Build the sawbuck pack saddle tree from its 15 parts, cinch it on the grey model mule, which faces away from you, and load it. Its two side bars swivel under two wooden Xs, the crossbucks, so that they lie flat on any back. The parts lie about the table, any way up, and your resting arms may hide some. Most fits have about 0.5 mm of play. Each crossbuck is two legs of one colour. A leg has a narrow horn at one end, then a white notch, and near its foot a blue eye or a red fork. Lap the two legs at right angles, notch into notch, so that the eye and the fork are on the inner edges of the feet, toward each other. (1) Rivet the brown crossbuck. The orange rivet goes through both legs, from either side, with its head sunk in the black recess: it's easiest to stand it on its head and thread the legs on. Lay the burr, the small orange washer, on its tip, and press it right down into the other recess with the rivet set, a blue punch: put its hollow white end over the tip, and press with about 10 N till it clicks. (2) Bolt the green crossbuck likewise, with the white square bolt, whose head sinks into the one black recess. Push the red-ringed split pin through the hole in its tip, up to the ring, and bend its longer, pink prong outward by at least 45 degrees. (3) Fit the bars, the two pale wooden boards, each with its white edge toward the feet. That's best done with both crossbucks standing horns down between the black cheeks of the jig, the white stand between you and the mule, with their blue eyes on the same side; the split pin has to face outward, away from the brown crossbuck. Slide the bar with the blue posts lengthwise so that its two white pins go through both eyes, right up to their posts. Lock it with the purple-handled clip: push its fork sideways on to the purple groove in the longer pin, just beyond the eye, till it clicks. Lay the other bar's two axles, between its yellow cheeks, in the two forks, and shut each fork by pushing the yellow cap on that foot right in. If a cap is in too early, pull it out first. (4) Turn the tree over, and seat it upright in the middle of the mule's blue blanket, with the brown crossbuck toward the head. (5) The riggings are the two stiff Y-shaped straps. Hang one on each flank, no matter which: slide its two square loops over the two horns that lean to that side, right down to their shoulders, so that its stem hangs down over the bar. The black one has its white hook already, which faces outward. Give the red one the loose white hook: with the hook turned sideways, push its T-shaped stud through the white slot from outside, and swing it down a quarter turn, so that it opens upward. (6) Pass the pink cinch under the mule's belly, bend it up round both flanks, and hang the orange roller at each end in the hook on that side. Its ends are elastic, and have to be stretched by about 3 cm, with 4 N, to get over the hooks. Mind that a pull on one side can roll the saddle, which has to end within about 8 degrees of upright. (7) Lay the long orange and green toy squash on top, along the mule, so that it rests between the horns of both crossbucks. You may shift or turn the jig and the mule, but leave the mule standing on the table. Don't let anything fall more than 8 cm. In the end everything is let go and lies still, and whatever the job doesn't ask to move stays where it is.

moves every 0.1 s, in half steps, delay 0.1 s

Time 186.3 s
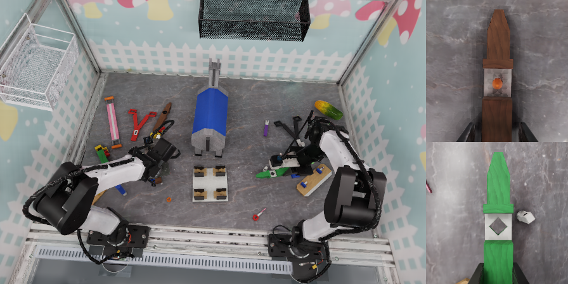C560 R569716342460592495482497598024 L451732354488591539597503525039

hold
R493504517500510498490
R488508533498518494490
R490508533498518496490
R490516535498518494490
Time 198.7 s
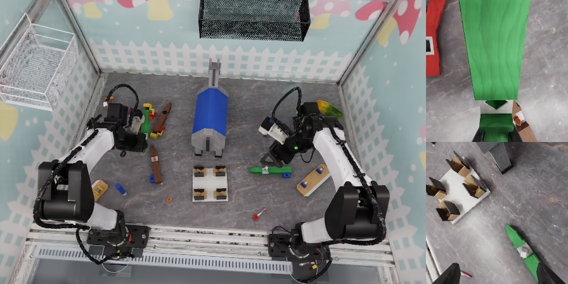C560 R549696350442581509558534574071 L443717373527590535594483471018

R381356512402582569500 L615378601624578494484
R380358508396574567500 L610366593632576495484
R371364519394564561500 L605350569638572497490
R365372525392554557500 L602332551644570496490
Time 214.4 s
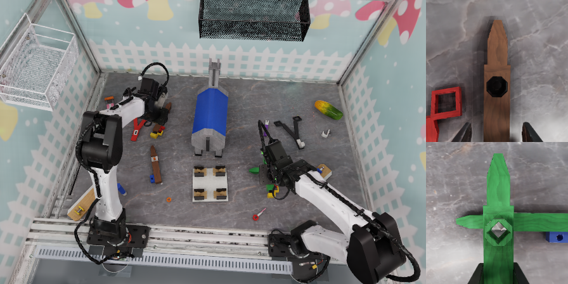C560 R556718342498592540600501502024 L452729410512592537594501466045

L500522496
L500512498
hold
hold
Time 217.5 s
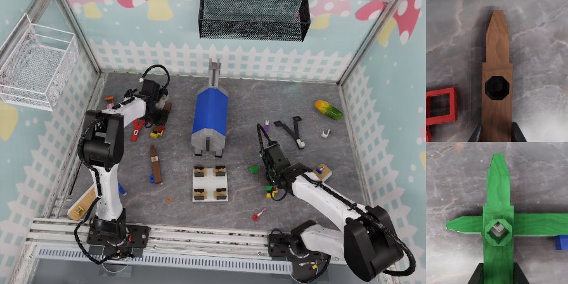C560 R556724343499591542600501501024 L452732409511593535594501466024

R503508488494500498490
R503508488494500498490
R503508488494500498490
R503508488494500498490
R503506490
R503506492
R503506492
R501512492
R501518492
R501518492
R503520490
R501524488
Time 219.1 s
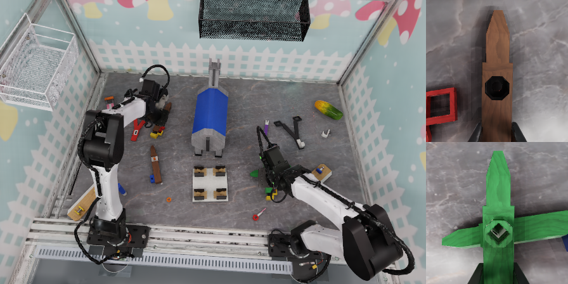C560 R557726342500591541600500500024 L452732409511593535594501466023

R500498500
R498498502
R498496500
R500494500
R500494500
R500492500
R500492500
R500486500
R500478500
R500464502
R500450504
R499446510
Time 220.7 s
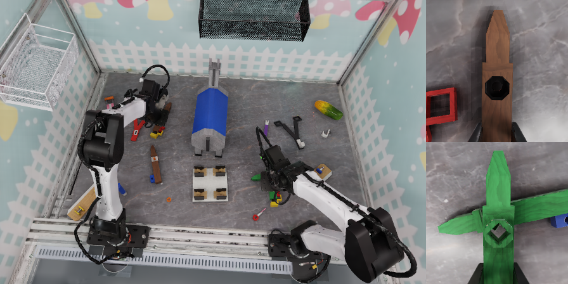C560 R559725335503596528600497501024 L452732409511593535594501466023

R482450553527502508490
R482450553529502508490
R482450555529502510490
R481454551527500508490
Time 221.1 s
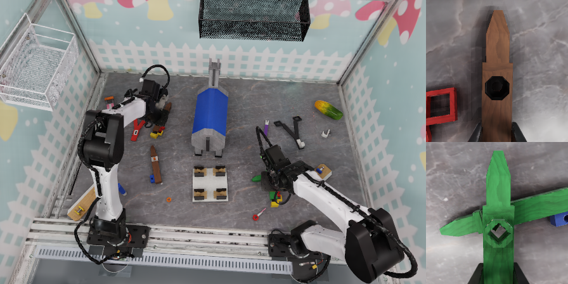C560 R559724335503596529600497501024 L452732409511593535594501466023

R487464545524500506490
R490478533518500503490
R495488522512500501490
R499494512506500500490
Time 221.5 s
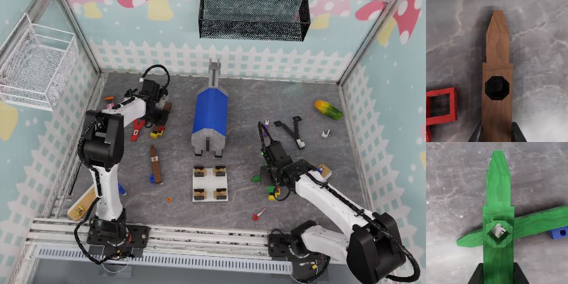C560 R557719340500593537600500500024 L452732409511593535594501466023

R499496508
R498498504
hold
hold
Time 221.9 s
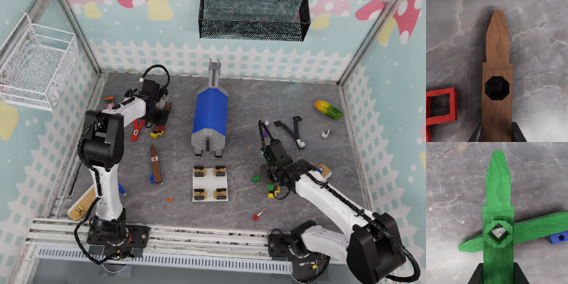C560 R557718342500592540600500500024 L452732409511593535594501466023

hold
hold
hold
R502504498
R502504498
R500502496
R500502496
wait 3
R507506487496486500490
R514510475494472500490
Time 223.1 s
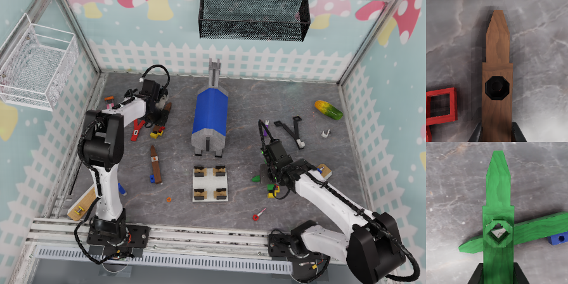C560 R557718342500592540600500501024 L452732409511593535594501466023

R516518467492464501490
R515526461492464501490
R508530463490464499490
R504530468490468501490
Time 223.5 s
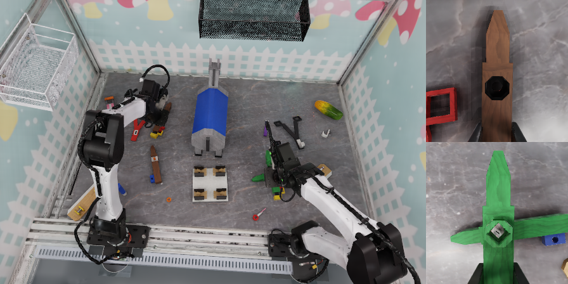C560 R560719339495592538599499513024 L452732409511593535594501466023

R500522474492476501490
R499522480494484502490
R495524484496490504490
R495528486496494504490
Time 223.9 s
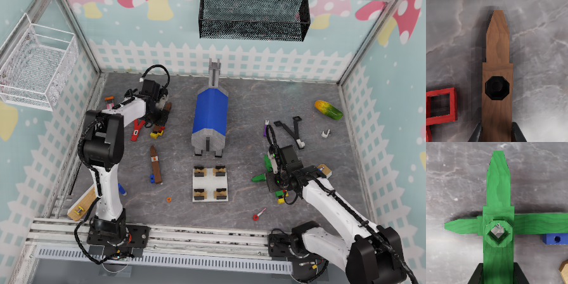C560 R561722337493593535597498523024 L452732409511593535594501466023

R495526490498496504490
R496518494
R494514496
R494512496
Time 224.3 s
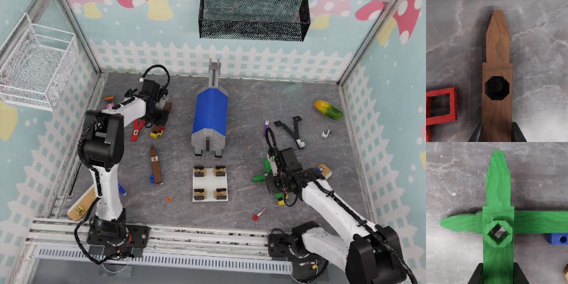C560 R561724336493593535597498525024 L452732409511593535594501466023

R496512494
R495512492
R495512490496498504490
R497510492
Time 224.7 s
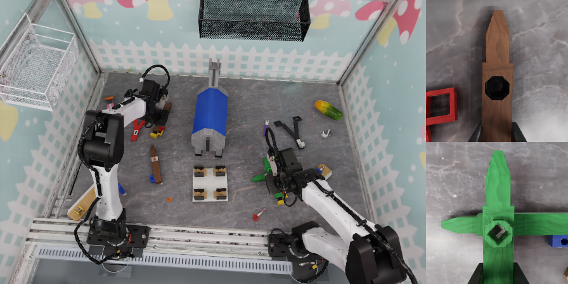C560 R561725336492593535597498525024 L452732409511593535594501466023

R498504496
hold
hold
hold
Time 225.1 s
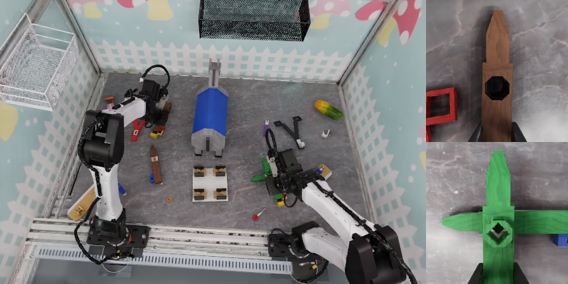C560 R560725336491594534597500526024 L452732409511593535594502466023

hold
R502506500
R500512500
R500518500
R500518502
R500518500
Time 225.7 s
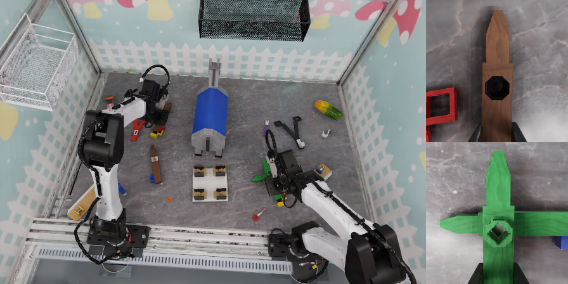C560 R560727336491594534597500526024 L452732409511593535594502466023

R500516502
R498516502
R498516502
R498516504
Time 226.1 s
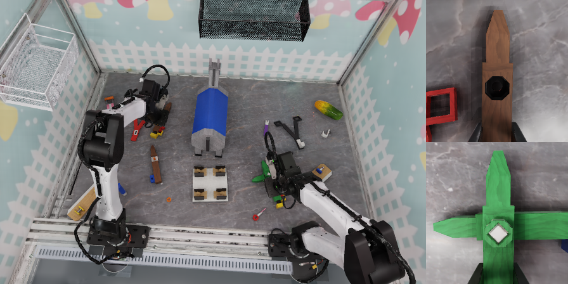C560 R560730335491594534597500526024 L452732409511593535594502466023

R498516504
R498514504
R498516502
R498516504
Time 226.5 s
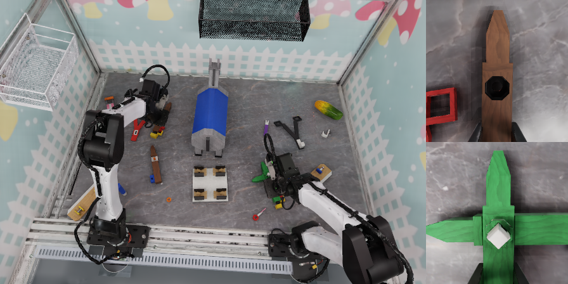C560 R560733336491594534597500526024 L452732409511593535594502466023

R498512504
R500500500
hold
R500498500
hold
R500500500500500500516 L500486500
R500500500500500500516 L500470500
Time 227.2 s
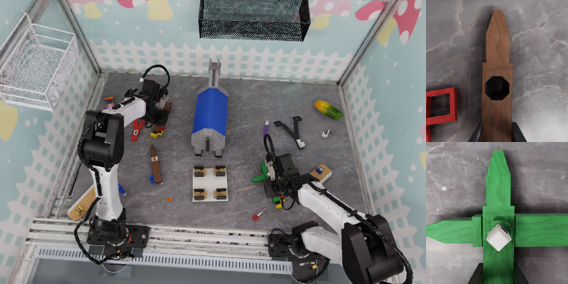C560 R560733336491594534597500526024 L452732409511593535594502466023

R500486500500500500514 L497446478498514502490
R500474498 L493420458496528504490
R499448488498490494500 L484410413494558506490
R497426478495480490500 L478402377494582506490
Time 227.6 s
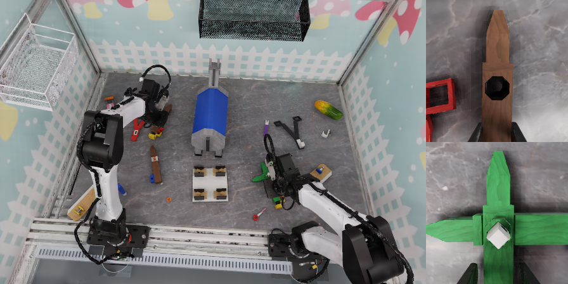C560 R560732335491594534597500526038 L451729406511594531591503459023

R495422454489454479500 L469418342494600502490
R497436424480432465500 L460440326494608500490
R492462404473410456500 L456462323496608494490
R489478402471398450500 L458470328499604490490
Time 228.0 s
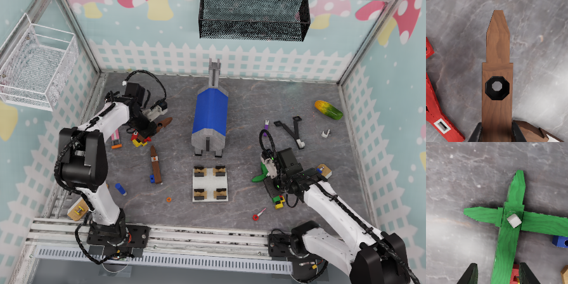C560 R557719332489594532588494547038 L446719384520596521565503424023

R480488413475390450500 L471488362503586486490
R471494428479386451500 L485506393505568486490
R468496436481386453500 L502518436505546486490
R468496442485386455500 L510520463505528488490
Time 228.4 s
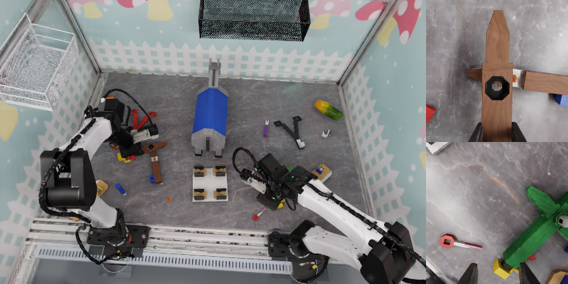C560 R550718320495598517546487588038 L439719364529595510532500405023

R470494442487386457500 L511504487507516487490
R472490442489386459500 L510492499507508489490
R478494443489390461500 L508486499505504490490
R484498445491394460500 L508486497501500490490
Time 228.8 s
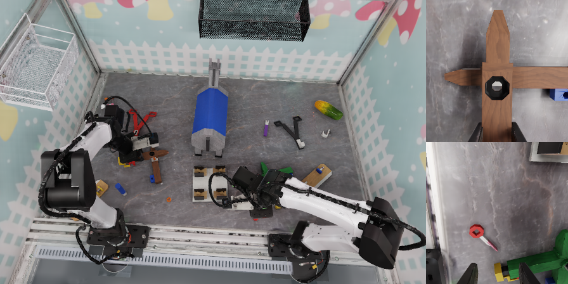C560 R541718311504599511486490598038 L440722361531595509523501403023

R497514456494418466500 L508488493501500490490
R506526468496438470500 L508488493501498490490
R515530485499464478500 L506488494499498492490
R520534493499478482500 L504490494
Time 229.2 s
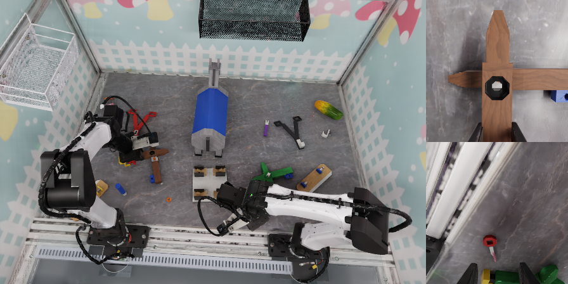C560 R537721304511599511446496584038 L440722362533594510523502403023

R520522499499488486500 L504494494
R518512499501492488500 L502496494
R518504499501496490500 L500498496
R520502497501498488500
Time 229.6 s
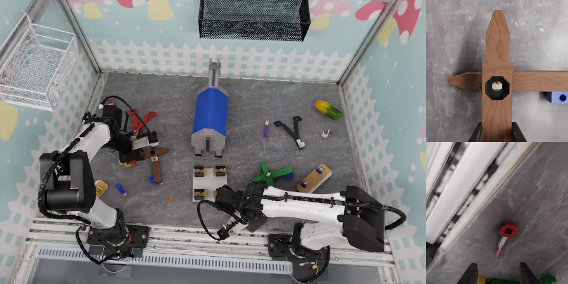C560 R537724304511599512442497581038 L441721361535593510523501403023

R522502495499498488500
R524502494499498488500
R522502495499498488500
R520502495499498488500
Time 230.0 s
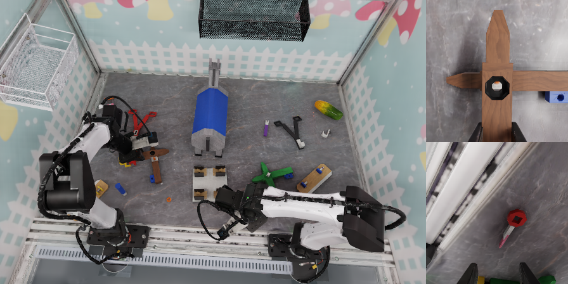C560 R537724305512599512441497581038 L441721361535593509523501403023

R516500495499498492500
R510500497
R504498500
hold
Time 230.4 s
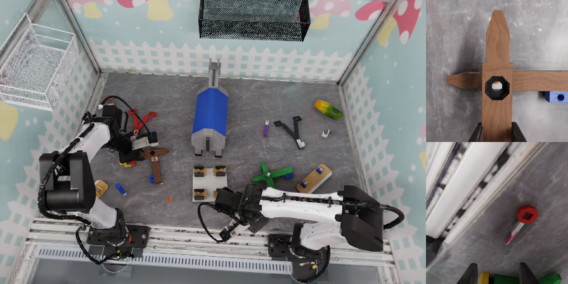C560 R539724304516598512441500580038 L441721361535593509523501403023

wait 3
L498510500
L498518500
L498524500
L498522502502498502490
